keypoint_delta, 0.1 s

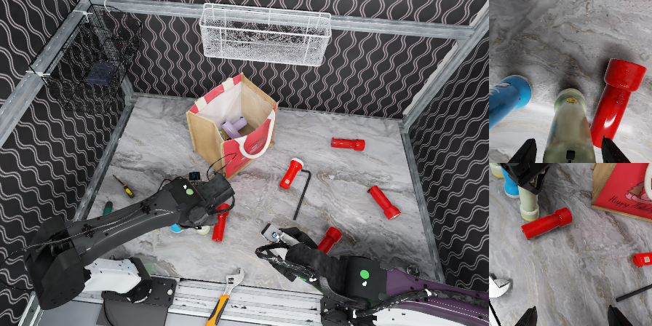R 96 697 203, -47 64 61, 63 -24 74, 57. L -111 772 296, -5 96 27, 99 1 15, 53. Camera 884, 2 85 53, 100 -2 0

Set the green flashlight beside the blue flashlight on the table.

R500500500497501496502499503 L500476500503501500494501498
